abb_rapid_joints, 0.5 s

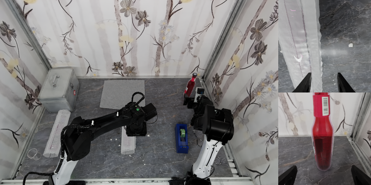R joints -18 118 47 61 -17 -2, 502 -408 93, 98 0 -19, 0 -100 -2, 94. L joints -56 124 107 -71 0 -58, 243 -46 83, 4 -1 -100, 2 -100 1, 45. Camera -120 -48 891, 63 -1 -78, -1 -100 1
T_ROB_R: MoveAbsJ [-17.6,118.5,47.0,60.9,-17.2,-1.9], vmax, fine, tool0;
T_ROB_R: g_MoveTo 93.7;
T_ROB_L: MoveAbsJ [-55.8,123.6,106.6,-71.1,-0.1,-57.8], vmax, fine, tool0;
T_ROB_L: g_MoveTo 45.0;

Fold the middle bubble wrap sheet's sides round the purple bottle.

T_ROB_L: MoveAbsJ [-57.8,129.1,105.7,-66.7,1.9,-60.3], vmax, fine, tool0;
T_ROB_L: g_MoveTo 45.7;
